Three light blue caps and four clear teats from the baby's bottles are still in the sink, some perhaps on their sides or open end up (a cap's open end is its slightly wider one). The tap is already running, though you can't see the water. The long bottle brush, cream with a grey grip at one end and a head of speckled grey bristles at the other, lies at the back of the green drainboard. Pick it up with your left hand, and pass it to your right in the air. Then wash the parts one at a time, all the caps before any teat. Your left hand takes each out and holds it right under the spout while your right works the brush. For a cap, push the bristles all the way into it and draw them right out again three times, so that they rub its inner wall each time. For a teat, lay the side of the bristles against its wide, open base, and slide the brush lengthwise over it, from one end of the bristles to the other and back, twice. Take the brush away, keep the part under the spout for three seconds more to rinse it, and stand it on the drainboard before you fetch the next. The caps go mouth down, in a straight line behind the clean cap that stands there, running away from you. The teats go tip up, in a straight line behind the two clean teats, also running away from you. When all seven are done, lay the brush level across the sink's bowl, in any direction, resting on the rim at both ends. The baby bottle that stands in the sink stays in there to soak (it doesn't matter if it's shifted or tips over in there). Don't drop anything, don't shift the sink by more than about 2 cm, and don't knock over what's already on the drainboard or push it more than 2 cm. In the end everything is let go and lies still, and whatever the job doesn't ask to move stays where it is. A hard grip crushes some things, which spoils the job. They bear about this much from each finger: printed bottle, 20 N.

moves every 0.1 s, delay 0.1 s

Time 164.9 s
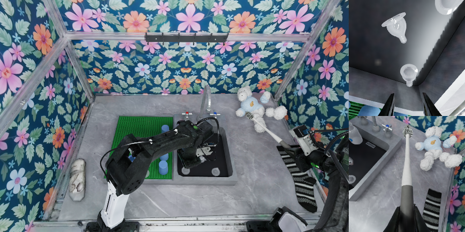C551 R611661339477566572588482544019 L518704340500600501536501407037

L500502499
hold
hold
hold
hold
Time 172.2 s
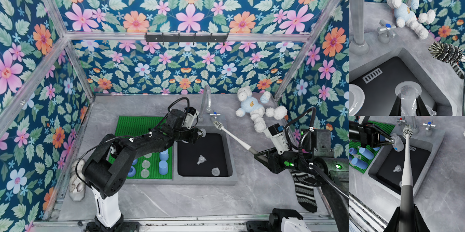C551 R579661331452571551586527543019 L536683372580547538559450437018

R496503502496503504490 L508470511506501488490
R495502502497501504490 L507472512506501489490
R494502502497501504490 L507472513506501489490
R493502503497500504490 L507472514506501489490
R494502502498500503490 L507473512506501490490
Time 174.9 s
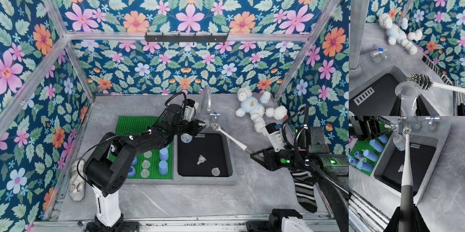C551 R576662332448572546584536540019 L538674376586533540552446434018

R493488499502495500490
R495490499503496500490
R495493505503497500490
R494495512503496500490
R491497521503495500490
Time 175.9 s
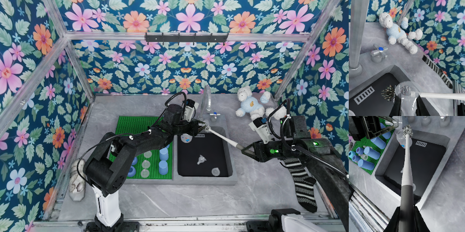C551 R571666340443574537580538546019 L538675376585534540552446434018

R497487511507498500490
R498487506506499500490
R501486498506500499490
R504485491505501499490
R508483482505502499490
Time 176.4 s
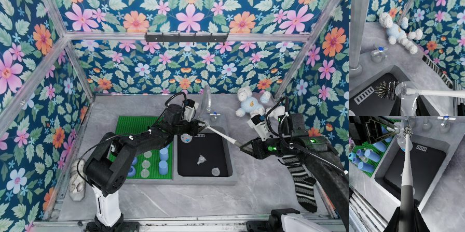C551 R571665341444573539580537547019 L538675376585534540552446434018

R510483476503503500490
R508485475502503500490
R506489476
R504493483
R502495487500500500490
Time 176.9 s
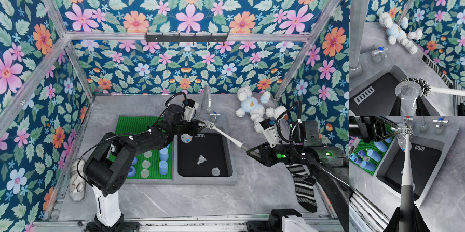C551 R574661333446572544582535544019 L538675376585534540552446434018

R499497499
R496498508501498500490
R493501518501496500490
R491502526502495500490
R489501528503495500490
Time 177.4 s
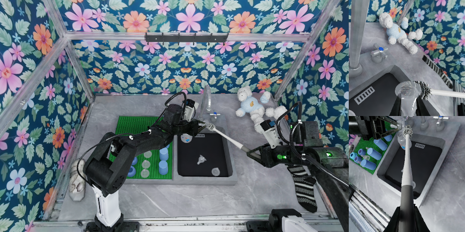C551 R573663335445573541582537544019 L538675376585534540552446434018

R488498528506495500490
R491492522508496500490
R494490518507497500490
R497490511506499500490
R499489506505499500490
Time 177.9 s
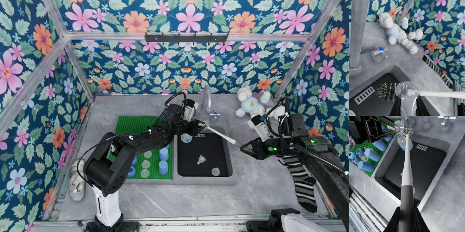C551 R570666342443573538580537547019 L538675376585534540552446434018

R502486497505500500490
R505484490505501500490
R507483482504502500490
R509483476503503500490
R508486475502503500490
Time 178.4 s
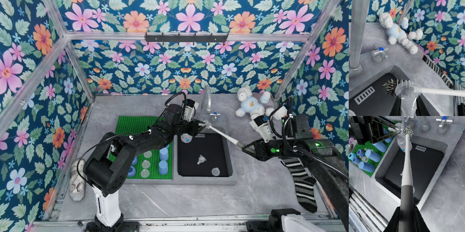C551 R572663338445572542581536546019 L538675376585534540552446434018

R506488476
R504493482
R502495487500500500490
R501497493
R502497496501500500490
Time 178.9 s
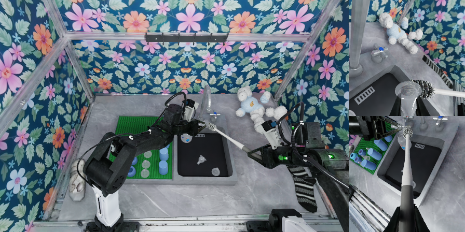C551 R574660332446572544583535544019 L538675376585534540552446434018

R505499497501502500490
R508501497501504500490
R513502488501507500490
R515501480500509500490
R517500483504506495490
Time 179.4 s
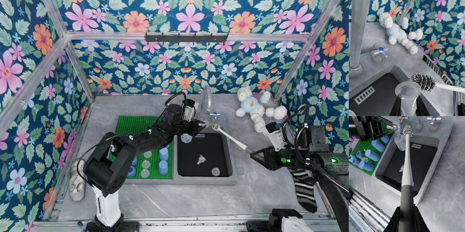C551 R578661330449571549586535538019 L538675376585534540552446434018

R517499489506502491490
R522502500509498486490
R529504509510498483490
R537504515512497480490
R542503518513496479490
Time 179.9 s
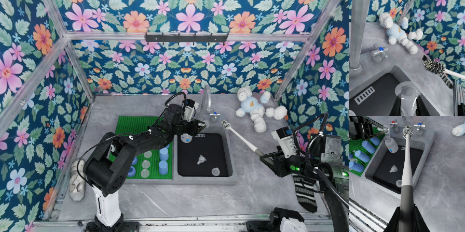C551 R587660329460570559590520538019 L538675376585534540552446434018

R544502518514494480490
R539500516513492482490
R530499513513491484490
R516497509510491488490
R513497508509492490490
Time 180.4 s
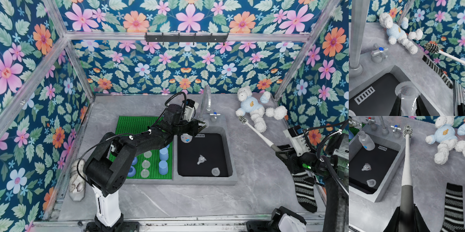C551 R603661335474569567592496540019 L538675376585534540552446434018

R513497507508493492490
R515498507506495493490
R512499506505496494490
R509499505505496495490
R508498504505496495490
